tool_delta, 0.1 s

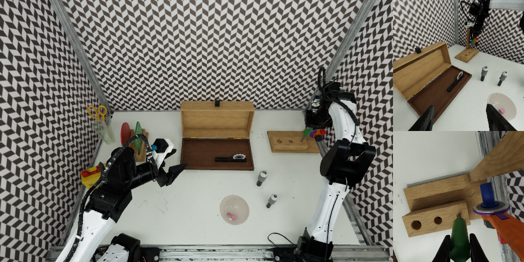R 500 723 609, 7 95 30, 98 -1 -22, 22. L -68 574 354, 79 26 56, 58 1 -82, 64. Camera 879, -1 77 63, 100 2 0

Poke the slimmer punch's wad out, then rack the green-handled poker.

R493499512500498501478 L500500500500500500501
